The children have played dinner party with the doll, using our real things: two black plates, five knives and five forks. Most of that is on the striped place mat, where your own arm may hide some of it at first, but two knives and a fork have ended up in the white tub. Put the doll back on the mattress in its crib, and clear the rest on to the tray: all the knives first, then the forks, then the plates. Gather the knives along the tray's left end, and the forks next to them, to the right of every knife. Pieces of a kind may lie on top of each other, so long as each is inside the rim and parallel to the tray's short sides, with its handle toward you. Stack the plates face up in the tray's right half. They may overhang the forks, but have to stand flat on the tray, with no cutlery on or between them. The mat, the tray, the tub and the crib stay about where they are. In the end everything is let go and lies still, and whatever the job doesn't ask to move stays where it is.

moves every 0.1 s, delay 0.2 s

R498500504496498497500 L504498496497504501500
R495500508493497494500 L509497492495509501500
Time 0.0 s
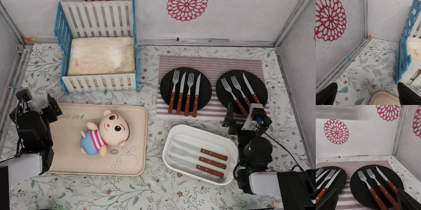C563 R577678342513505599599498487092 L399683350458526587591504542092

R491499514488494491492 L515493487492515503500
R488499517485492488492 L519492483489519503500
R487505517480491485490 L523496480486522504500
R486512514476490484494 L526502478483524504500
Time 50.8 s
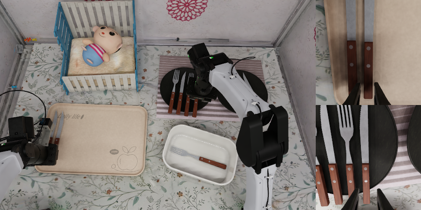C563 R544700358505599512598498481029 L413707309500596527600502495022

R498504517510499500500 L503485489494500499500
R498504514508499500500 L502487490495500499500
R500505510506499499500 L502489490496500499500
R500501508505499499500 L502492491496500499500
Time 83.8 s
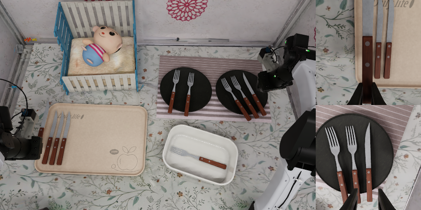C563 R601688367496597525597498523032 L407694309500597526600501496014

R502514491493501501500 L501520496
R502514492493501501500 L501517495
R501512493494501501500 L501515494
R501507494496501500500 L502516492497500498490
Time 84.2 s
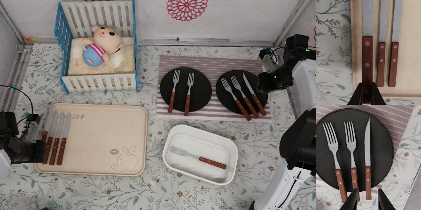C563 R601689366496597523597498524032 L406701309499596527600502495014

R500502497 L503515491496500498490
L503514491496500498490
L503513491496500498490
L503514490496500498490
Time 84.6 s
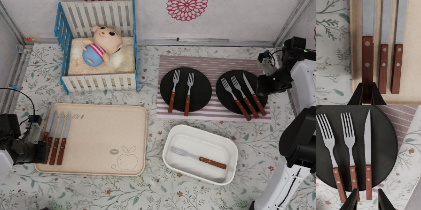C563 R601692364496598518597499524032 L406704310499596528600502495014

L504513489496500498490
L504510489495500498490
L503507490495500498490
L503506490495500498490
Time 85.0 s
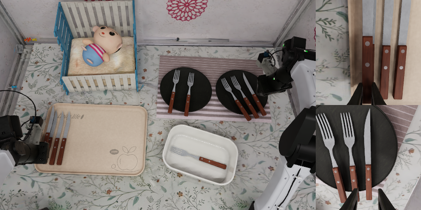C563 R601692364496598518597499523032 L406707310499596528600503495014

L504504490496500498490
L504504490496500498490
L503504490496500498490
L503503490496500498490
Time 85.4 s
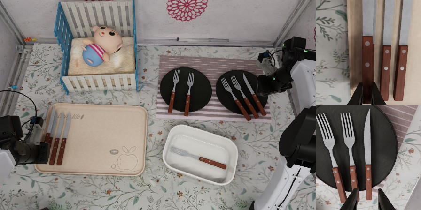C563 R601692364496598518597499523032 L406708310499596527600502495014

L503503492497500499490
L502502495
L502501498
R500498500 L501499500
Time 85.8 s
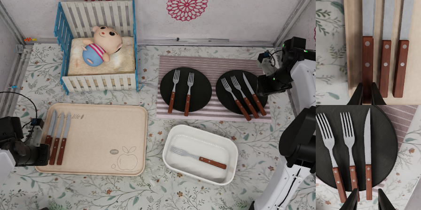C563 R601692364496598518597499523032 L406709308500597524600501495014

R501498500
R500498501
R500497501
R500497501
R501498501
R500498501
R500497501
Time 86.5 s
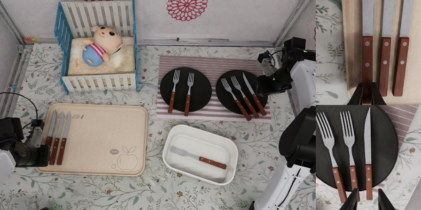C563 R601693364496598518597500523032 L407709307500597524600501495014

R500498501
R500498501
R500498501
R500498501
R501498501
R500498500
R500498501
R500498501 L499500500500500500514
L499500500500500500508
L500500501500501500506
hold
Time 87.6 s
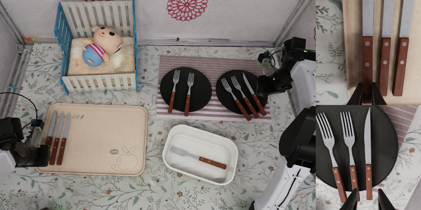C563 R601692364496598518597500523032 L407709307500597524600501495019

hold
hold
hold
R501514500501499501500 L500488501
R502527500503498501500 L500478501
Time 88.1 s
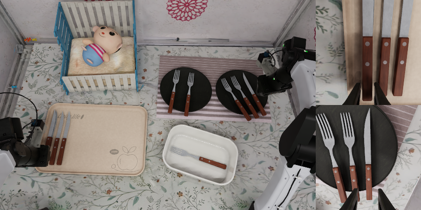C563 R601692364496598518597499523032 L407709307500597524600501495022

R501535499503497502500 L500473501
R501535500502497502500 L499470502
R500528504502497501500 L501474498
R499523505502497501500 L502478496
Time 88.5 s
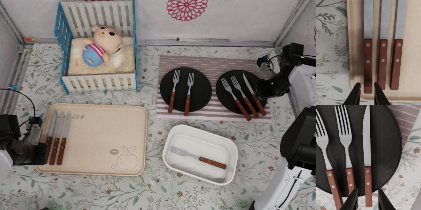C563 R602698363496598519597499523032 L406703308500597525600502495022

R497524502500497502500 L502480496
R496525499499498502500 L502483497
R496523497498498502500 L501485498
R496521495497498503500 L501486498
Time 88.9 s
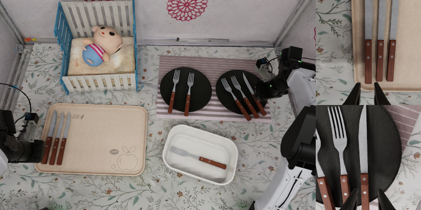C563 R603701365497597523597497524032 L406697308500597525600502495022

R496518496497498503500 L501486499
R496518495497498503500 L501485500
R496518495496498502500 L500486500
R496518494496498502500 L500489500
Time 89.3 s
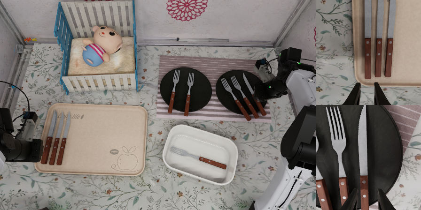C563 R603702365497597524597497524032 L407694307500597524600501494022

R496516494496499502500 L500492500
R497515495496499502500 L500494500
R498512497497499502500 L500494501
R499507498 L500494502
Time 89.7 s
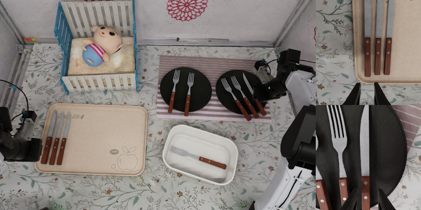C563 R602704365496597523597498525032 L407693307500597523600501494022

R500502499 L500493502
L500494502
L500496501
hold
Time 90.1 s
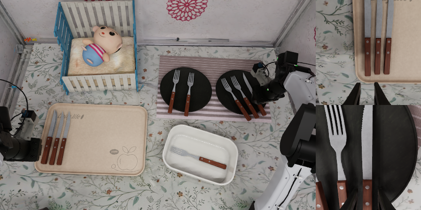C563 R602707364494598521597500526032 L407692307500597524600501494022

hold
hold
hold
hold
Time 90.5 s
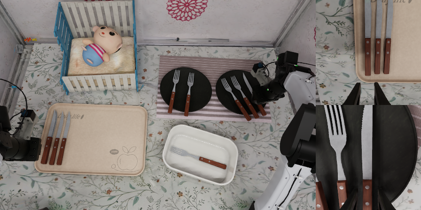C563 R602707364494598521597500526032 L407691307500597524600501494022

R500499500500500500468
R500499500500500500468
R500499500500500500486
R500499500500500499488
R500499500500500499488
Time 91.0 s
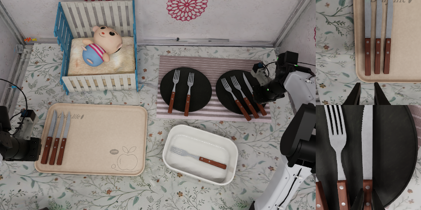C563 R602707364494598521597500526013 L407691307500597524600501494022

R500499500500500499488
R500484500 L506499508504497497500
R501470500 L511497514507495494500
R494457506503502501490 L516495521511493491508
R487450511507504503490 L520495525513492489508
R483453510507505505490 L520496524512492489500
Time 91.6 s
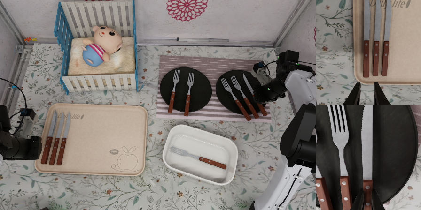C563 R602704363494598519597501526013 L408690309502596527600498497023

R470460513510507508490 L522497524512491487505
R461465520513509511490 L524498523512491485505
R461472521514510511490 L522498521512492486500
R459475522515511513490 L524495521512492485506
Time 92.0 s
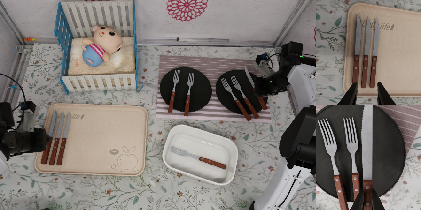C563 R598696366490597524597504522013 L413688317510592539599488503032

R458476523516512514490 L526492523512492484506
R462475524516511513490 L525492521511494485500
R459471525517510515490 L526491520511494484506
R457468525517510516490 L527490518511494482506
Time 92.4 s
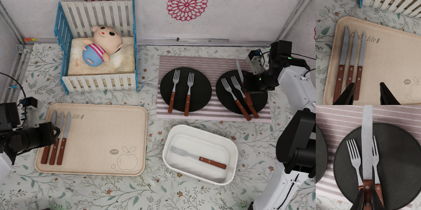C563 R586694370483593533598514514013 L420686322519585550596474508039

R460468522516509516490 L526490516510495483500
R457466520516508517490 L527488516510496482506
R456464519516508519490 L529486515509497481506
R458464516514507518490 L527487513508498482500
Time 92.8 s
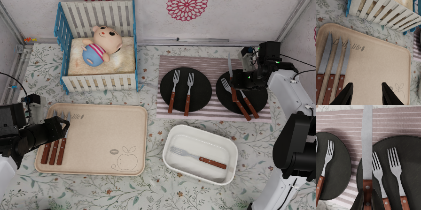C563 R574692374474587542596525508013 L428683327529576558590458510046

R456462514514506519490 L529484511508499481506
R454460512514505521490 L530483509508500480506
R457461510513505520490 L529484507507500481500
R456459508512504521490 L530483505506501481506
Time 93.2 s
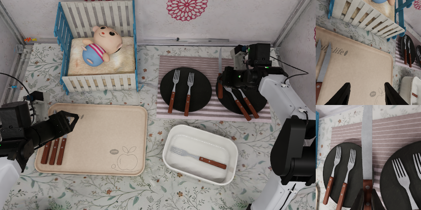C563 R561688375464579550592540504013 L436679330540566564582443509054

R455457506512503522490 L530481504506502480506
R458458503511502521490 L529482503506503481500
R456457499510501522490 L529481500505504480506
R456455497510500522490 L530479498504505480506
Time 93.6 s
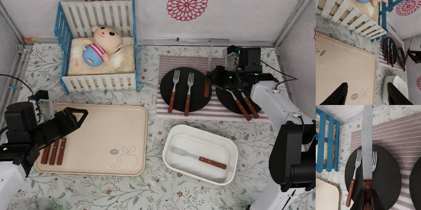C563 R551685375454571554584553503013 L443674331550557566571430506061

R458456496510500521490 L529480496504505481500
R458455493509498522490 L529479493503506481506
R458454490508498523490 L529479491502507481505
R461455489507497522490 L527480490502507482500
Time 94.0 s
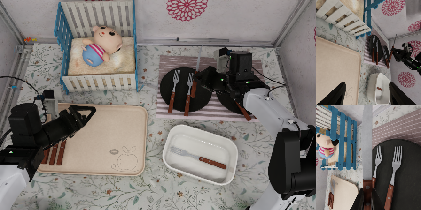C563 R537680372441559555572569503013 L453669330563543564556417501068

R461454485507496522490 L527479488501508482506
R461452482506495522490 L527480485501509481506
R464454481506495521490 L526480485501509483500
R465453478505494521490 L525480482500511483506
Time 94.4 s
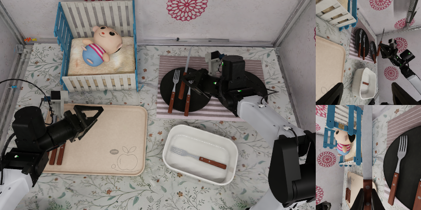C563 R526675366430548553558581504013 L460663327574532560541409499076

R466454475504493522490 L525479479499512483506
R468456474504493521490 L523480479499511484500
R469456471503492520490 L523482476499512485506
R470455468503491520490 L522481474498513485506
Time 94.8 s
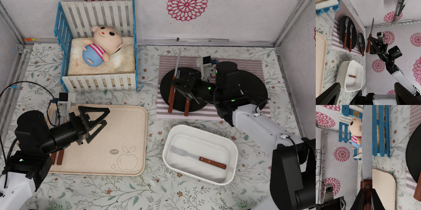C563 R516670359420537547543590503013 L468658322583521551525403498083

R472455468503491519490 L520482475498513486500
R474456465502490519490 L521484479499511487500
R475457463502489519490 L523486482499510489500
R478460464502489518490 L522489486500508490500
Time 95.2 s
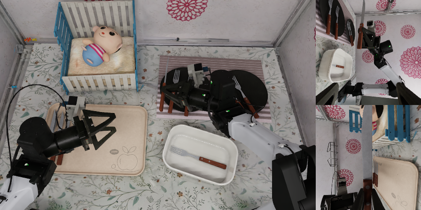C563 R507665349412526539529596501013 L474653316591510540511401500088

R479460463501489518490 L526493496500505493500
R480460463501489517490 L528497504500502496500
R486463471503492514490 L521498507
R489465477504493512490 L519493513503496498500
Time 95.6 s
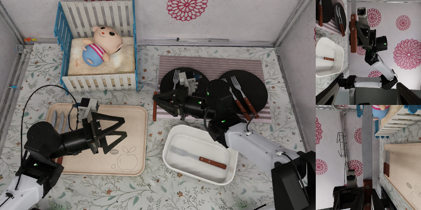C563 R500661338405516529515599497013 L483651311596504529504400502088

R492468482505495511490 L518489514506495497500
R493471484505496510490 L518490514505496497500
R495474487506497508490 L516492512505496497500
R497475491506498506490 L513492512504495497500
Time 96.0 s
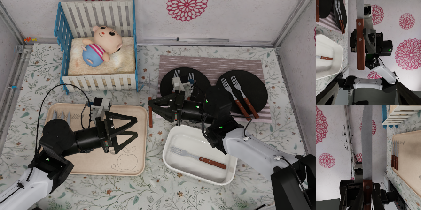C563 R497658332403509522508600494013 L490652312596505528504400504088

R499476494507499506490 L512491511505496497500
R499477494507499505490 L510491510504496498500
R499478494507500505490 L509492510504496498500
R499479495507500504490 L509492508504497498500
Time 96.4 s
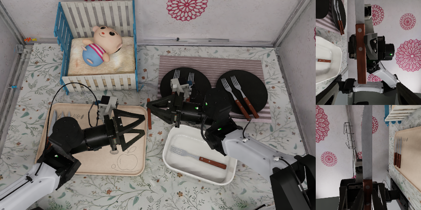C563 R496657331402507521506600493013 L494652314596505528504400504088

R499481495507500504490 L510494508504497498500
R499488498505500503490 L509495508504497498500
R500496500 L506494507504497498500
L503493506504497498500
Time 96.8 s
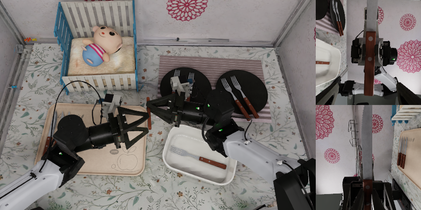C563 R495652330402502520502600499013 L497652315596505529504400504088

R500503501 L501492505504497498500
R500503501 L501493504504498498500
R500503501 L502493504504498498500
R500503501 L502493504504498498500
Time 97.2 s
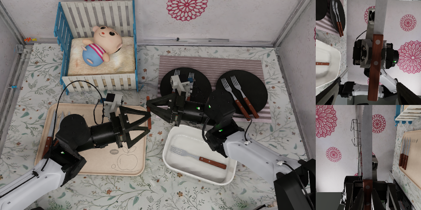C563 R495651329402501520501600501013 L497652316595505529504400504088

R500503501 L501494504504498498500
R500503501 L501496503503499498500
R500503501 L500498502
R500503501
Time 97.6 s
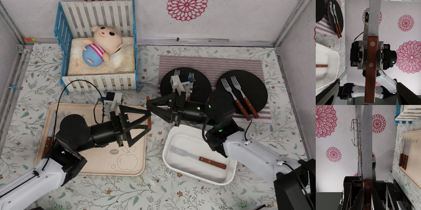C563 R495651329402501520501600501013 L498650317595503531503400501089

R500503501
R500503501
R500503501 L500502499
R500503501 L500503499
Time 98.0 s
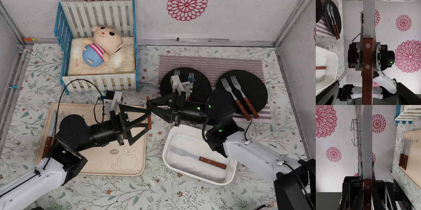C563 R495651329402501520501600501013 L498649317595501531501400499089

R500502501 L500503499
R500502501 L500503499
L500502499
L500503499
L500503499
L500502499
L500502499
L500502500
L499502500
L499502500
L500502500
L500502500499500501460
L500502500499500501460
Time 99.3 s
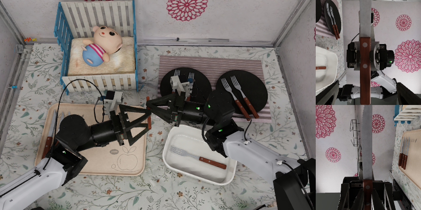C563 R495651330402501520501600500013 L498649317595501531501400499089

L500502500499500501460
L500501500499500500460
L500500500500500500461
L499500500500500500480
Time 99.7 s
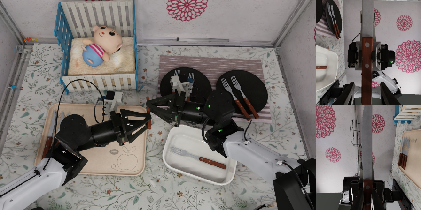C563 R495651330402501520501600500013 L498650317595502531502400500030

L500500500500500500487
L500500500500500500487
L500500500500500500487
R500500500500500500521
R500500500500500500521
R500500500500500500517
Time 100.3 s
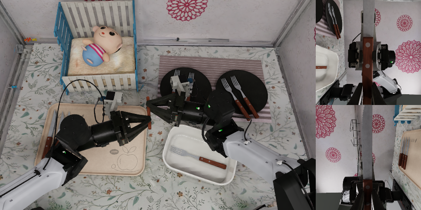C563 R495651330402501520501600500014 L498650317595502531502400500014

hold
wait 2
R514500498 L487499496
R527501495501501499500 L475500493501499501490
R533508497505503494500 L464503498502495505490
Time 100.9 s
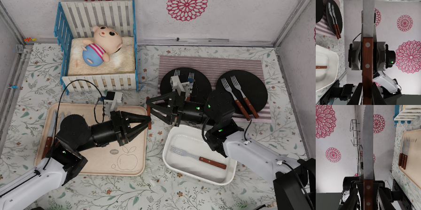C563 R495651330402501520501600500032 L498650317595502531502400500014

R530509498511504489500 L460504505505493508490
R517505497511502490500 L473505505505496508490
R511513500512503487500 L478515511504494512490
R508520504513504483500 L480522517503492516490
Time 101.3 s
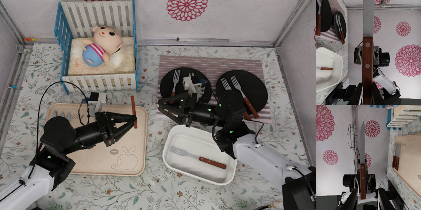C563 R505654331403506525507600502032 L487650319592505539506400499014

R510524507516505480500 L474522523505489519490
R512522509518506478500 L470517527507487521490
R514519508520504476500 L467514527509488523490
R515518507520503475500 L465514525508488524490
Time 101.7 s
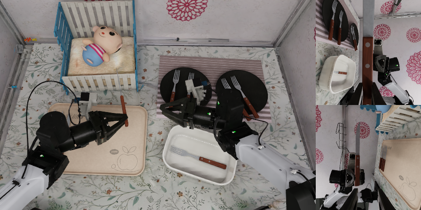C563 R507663331406519528523597511032 L480659323587518546520402500014

R517518504520501474500 L463517521507490526490
R518520502518499474500 L462518518505491527490
R519519499517497473500 L460518514504492528490
R520518497516495473500 L459518511503493528490
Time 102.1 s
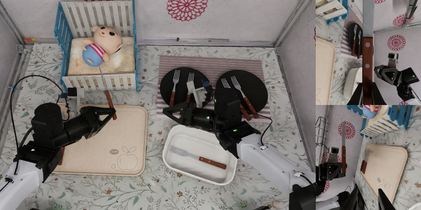C563 R510670333412534534543587523032 L470664330576532557539408499014

R521517494515493473500 L457519506501495528490
R522516492514492473500 L457519502499497529490
R523515490513490473500 L456517498498498529490
R524514488512488473500 L457517495496500529490
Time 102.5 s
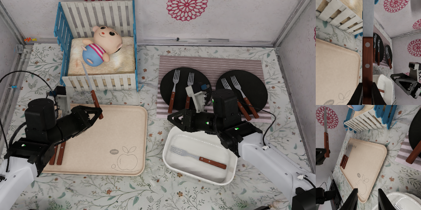C563 R516679331423553535564568537032 L457671334558551564564423503014

R524513486511486474500 L457517490494502528490
R525512484510485475500 L457516486493503528490
R526511482508484475500 L458515482491505528490
R526509481507483476500 L459514478489506527490
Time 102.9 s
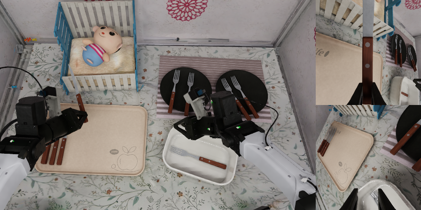C563 R522685328435568532573546550032 L444677332541567562581443508014

R526507480506482476500 L459512474488508526490
R527506478505481477500 L460511471486509525490
R527505476504480477500 L462509466484510523490
R527504475503479478500 L464507463483511522490
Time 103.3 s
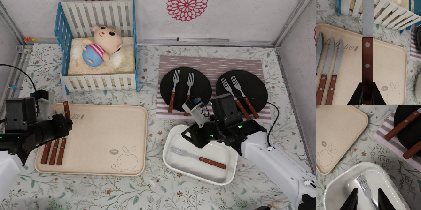C563 R528690323447581526572526564032 L431681327525581554593465509014

R528502474502478479496 L466505460482512521490
R528501473500477480500 L468504458481513520490
R528500472499477481500 L473508462482513517490
R528499472498477481500 L477513466484511514490
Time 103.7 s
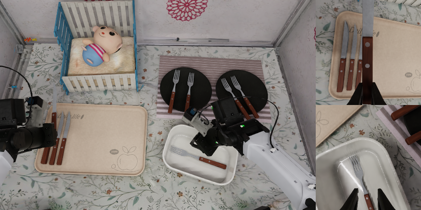C563 R535693316461590519561510578030 L420684317511591540599487504014

R526498473498479483500 L485522476489508509490
R524497475498481484500 L491530484492505505490
R519496479498484487500 L496535489495503502490
R516495483498487490500 L497532496498502502490
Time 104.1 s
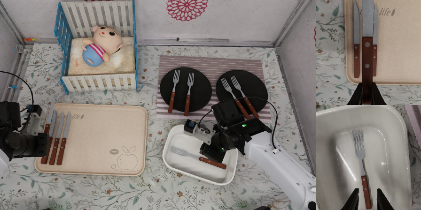C563 R542695310473596511544502590029 L414688309502596527600499496014

R511495487498492493500 L497527501
R506494490499495496500 L497523504
R504493493499497498500 L497517504
R502493494 L498514504
